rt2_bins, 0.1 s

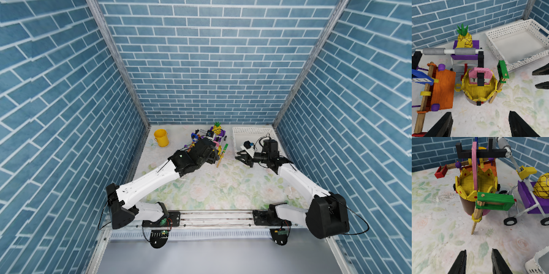R 291 -127 195, 37 83 -42, 91 -42 -3, 31. L 270 44 292, 75 -35 -56, -43 -90 0, 65. Camera -138 74 864, 65 -1 -76, -1 -100 1

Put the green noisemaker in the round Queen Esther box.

0 128 128 128 128 128 128 167 128 128 128 128 128 128 77
